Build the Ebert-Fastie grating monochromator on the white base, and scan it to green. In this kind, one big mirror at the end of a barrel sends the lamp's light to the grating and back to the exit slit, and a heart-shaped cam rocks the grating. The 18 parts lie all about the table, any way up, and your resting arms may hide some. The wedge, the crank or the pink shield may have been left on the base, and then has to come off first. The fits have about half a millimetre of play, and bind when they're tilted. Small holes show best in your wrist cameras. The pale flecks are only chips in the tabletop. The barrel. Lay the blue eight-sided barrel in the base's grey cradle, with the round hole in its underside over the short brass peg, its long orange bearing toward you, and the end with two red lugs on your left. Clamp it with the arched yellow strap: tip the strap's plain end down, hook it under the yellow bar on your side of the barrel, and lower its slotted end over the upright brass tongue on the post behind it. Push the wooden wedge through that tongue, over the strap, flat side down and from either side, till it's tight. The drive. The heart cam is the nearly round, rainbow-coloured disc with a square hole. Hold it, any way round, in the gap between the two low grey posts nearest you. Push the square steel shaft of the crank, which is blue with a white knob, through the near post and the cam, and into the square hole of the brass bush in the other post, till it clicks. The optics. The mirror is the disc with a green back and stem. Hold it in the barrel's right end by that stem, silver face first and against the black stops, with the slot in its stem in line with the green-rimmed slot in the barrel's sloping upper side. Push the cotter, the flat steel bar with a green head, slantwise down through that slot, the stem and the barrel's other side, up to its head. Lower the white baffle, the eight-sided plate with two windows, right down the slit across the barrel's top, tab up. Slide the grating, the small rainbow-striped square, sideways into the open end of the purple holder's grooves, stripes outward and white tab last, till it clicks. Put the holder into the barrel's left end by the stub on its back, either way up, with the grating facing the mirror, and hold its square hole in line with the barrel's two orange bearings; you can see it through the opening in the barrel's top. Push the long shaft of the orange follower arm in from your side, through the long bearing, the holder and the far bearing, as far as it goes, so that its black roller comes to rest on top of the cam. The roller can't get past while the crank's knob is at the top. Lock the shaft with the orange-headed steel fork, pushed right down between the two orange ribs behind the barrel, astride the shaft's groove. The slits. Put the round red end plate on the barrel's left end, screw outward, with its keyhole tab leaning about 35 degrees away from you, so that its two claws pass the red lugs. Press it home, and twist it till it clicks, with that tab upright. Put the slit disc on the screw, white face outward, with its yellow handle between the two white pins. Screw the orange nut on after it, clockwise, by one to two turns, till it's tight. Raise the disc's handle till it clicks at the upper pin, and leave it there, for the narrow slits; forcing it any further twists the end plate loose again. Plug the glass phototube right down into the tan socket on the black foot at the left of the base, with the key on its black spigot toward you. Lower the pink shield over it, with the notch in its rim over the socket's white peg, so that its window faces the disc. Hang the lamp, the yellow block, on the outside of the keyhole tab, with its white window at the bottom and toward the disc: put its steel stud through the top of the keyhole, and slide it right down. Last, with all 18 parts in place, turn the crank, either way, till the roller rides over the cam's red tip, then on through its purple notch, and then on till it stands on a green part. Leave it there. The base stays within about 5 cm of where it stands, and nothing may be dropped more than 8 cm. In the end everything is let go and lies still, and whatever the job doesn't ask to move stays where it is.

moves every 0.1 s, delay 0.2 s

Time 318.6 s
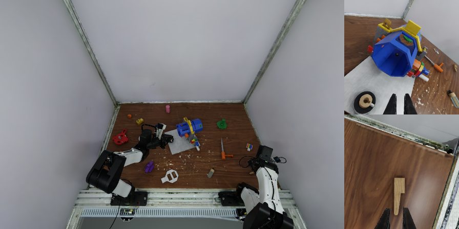C550 R625713317547587514529500404018 L498696364582530549558458430012

R502504501500498497500
R501503500
R501504499
R502504498
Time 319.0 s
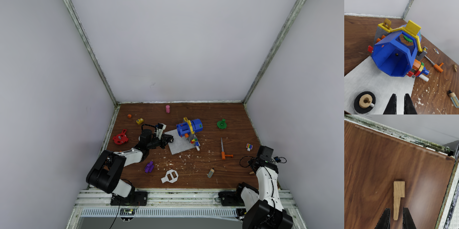C550 R626714318547587514529500404018 L498696364582530549558458430012

R502504498
R502504498
R501504498
R501504498
R501504498
R501504498
R501504498
R501504498
R501504498
R501504498
R502503498
R502500499
R502498500
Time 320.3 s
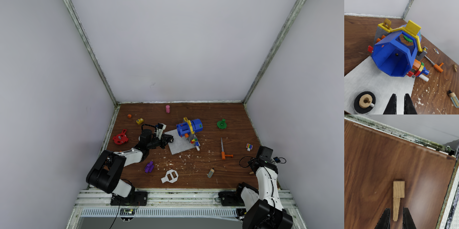C550 R626715317547587514529499404018 L498696364582530549558458430012

R502498500
R502498500
R502498500
R502498500
R502498500
R502498499
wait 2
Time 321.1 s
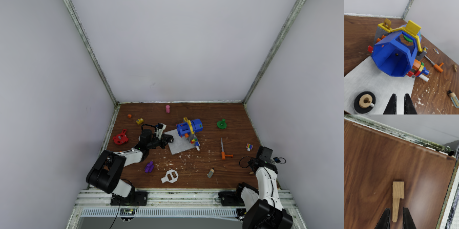C550 R626715317548587514529499404018 L498696364582530549558458430012

hold
R504507501500500500527
R507515502500500500527
R510520504500500500514
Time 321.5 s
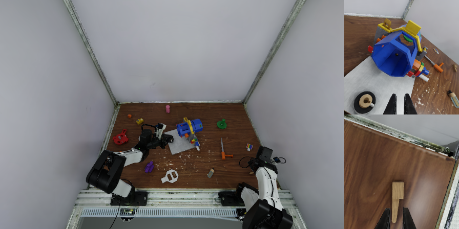C550 R627715317548586514530498405024 L498696364582530549558458430012

R511519506
R510513508
R508508510504499500500
R507507509504499500500
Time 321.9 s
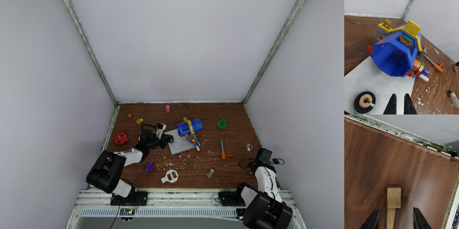C550 R629721317548587511529495405044 L498696364582530549558458430012

R505508508503499501500
R505508507503499501500
R503507506503499502500
R503507505503499502500
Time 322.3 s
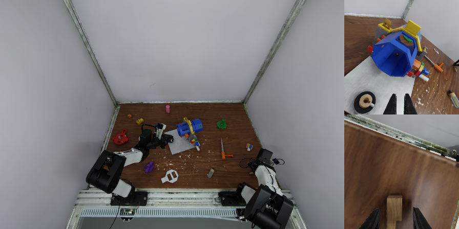C550 R631724318549586512530496405044 L498696364582530549558458430012

R503507505503499502500
R502507505
R500505505
R499503505
